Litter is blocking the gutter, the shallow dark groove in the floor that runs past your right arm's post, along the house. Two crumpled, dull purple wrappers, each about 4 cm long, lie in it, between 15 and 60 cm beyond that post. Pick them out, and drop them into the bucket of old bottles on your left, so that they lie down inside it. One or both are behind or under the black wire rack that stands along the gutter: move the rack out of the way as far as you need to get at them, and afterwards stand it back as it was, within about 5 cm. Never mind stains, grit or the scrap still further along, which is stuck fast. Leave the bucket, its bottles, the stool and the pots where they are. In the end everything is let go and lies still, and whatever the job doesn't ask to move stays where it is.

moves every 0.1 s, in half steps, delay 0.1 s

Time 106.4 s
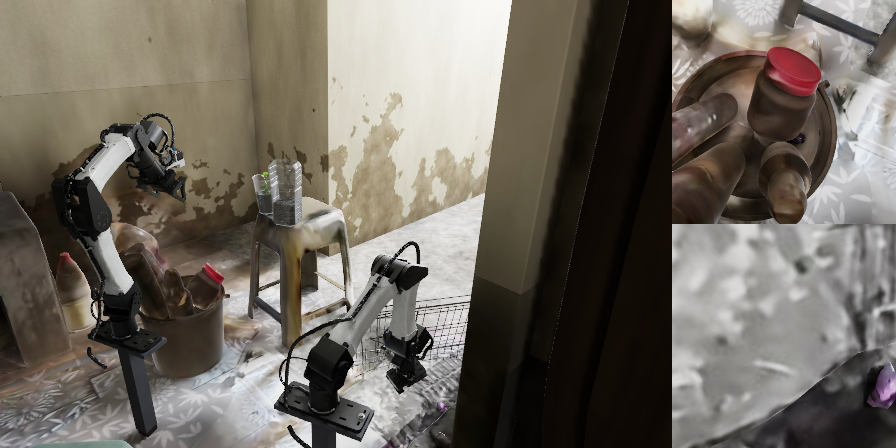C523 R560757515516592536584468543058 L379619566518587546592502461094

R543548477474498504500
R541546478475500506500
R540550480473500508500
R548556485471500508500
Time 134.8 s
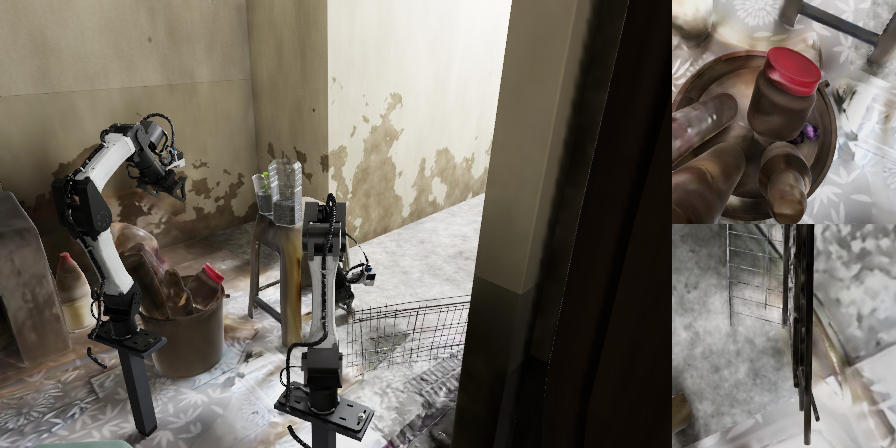C523 R510693539527592527522522405052 L379619566518587546592502461094

hold
hold
hold
hold
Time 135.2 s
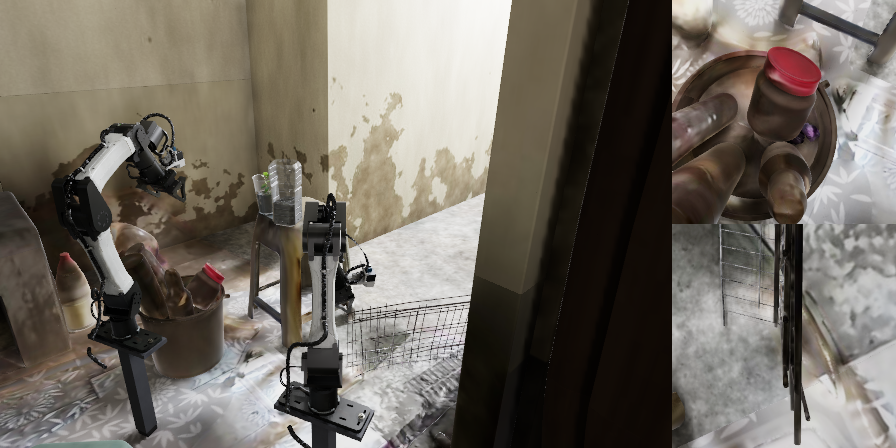C523 R510694538527593526522520405052 L379619566518587546592502461094

R509526509
R521552517502498500500
R526570523502496500500
R520552525506494499500
R512540529508492499493
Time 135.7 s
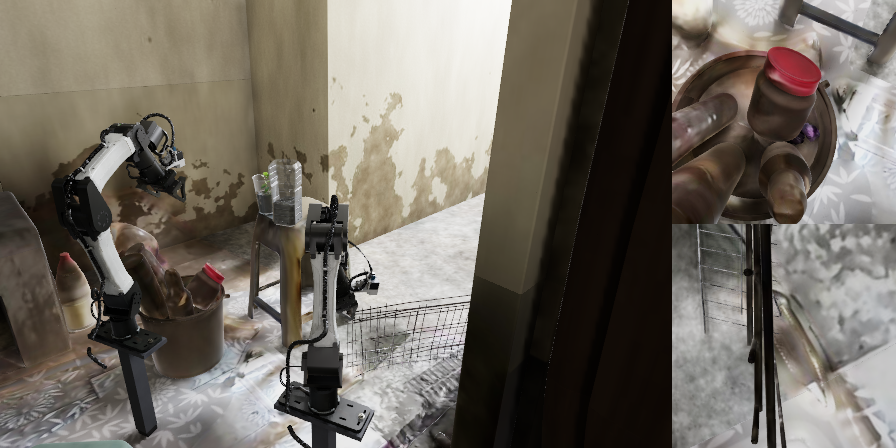C523 R514702537527594521520516403052 L379619566518587546592502461094

R508534529510492499493
R510536527508492499500
R509534523508494499500
R507524523508494499500
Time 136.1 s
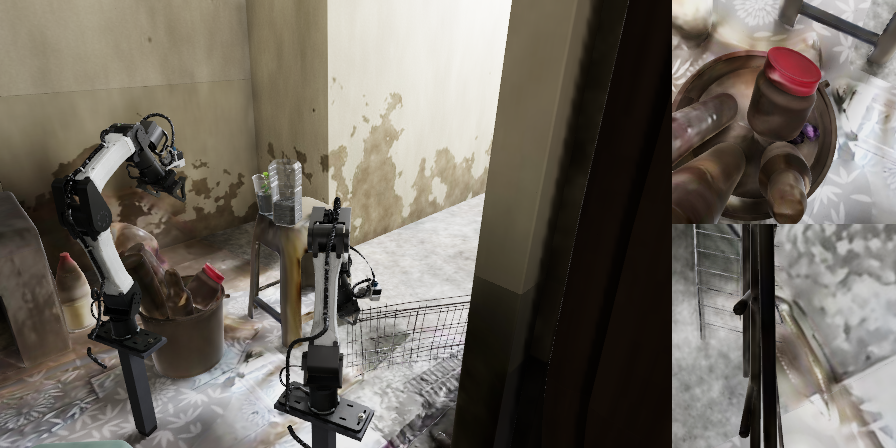C523 R515708539527594522521517404046 L379619566518587546592502461094

R505516523508494499495
R505514521508494497495
R505514523508496497500
R507512523510496497500
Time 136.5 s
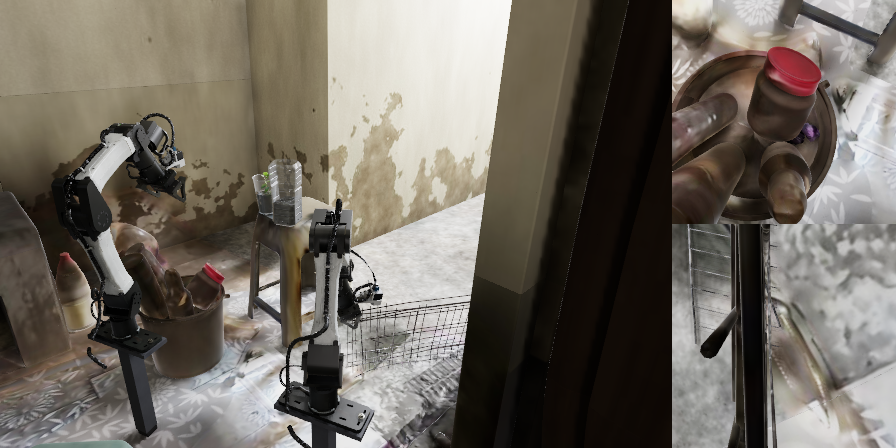C523 R516712540526594522522516404041 L379619566518587546592502461094

R508512525510496497500
R507506523510496499500
R505502521508496499500
R503496520508496497500
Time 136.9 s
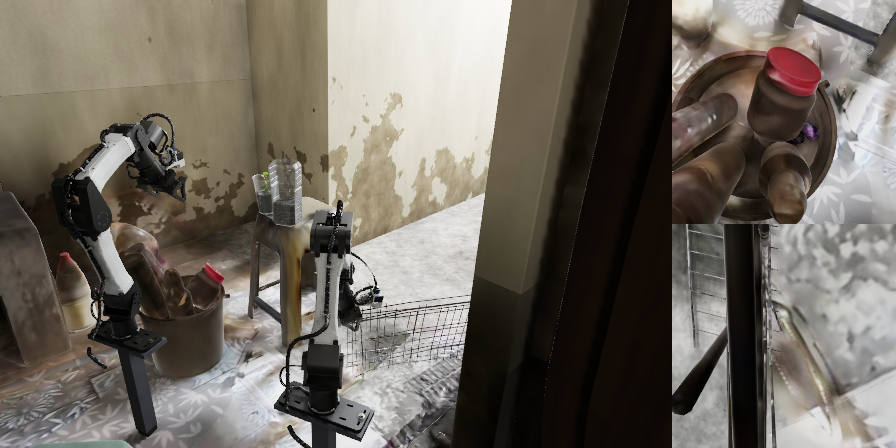C523 R517715541527594522522517404041 L379619566518587546592502461094

R501494520508496497493
R501496518508496497493
R500496516508496497500
R500496514506496497500
